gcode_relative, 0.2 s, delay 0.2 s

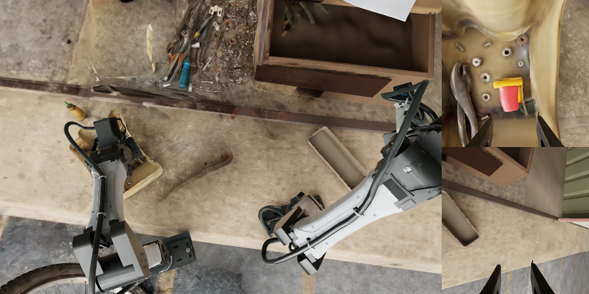R 73 -424 397, 24 -67 -71, -22 -74 63, 30. L 338 231 79, 35 8 -93, 25 -97 2, 44. Camera 16 20 972, 27 -9 -96, -31 -95 0

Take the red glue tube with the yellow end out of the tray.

T2 G91 G1 X0.2 Y-0.1 Z0.2 A0.0 B-0.4 C0.1 S45.1
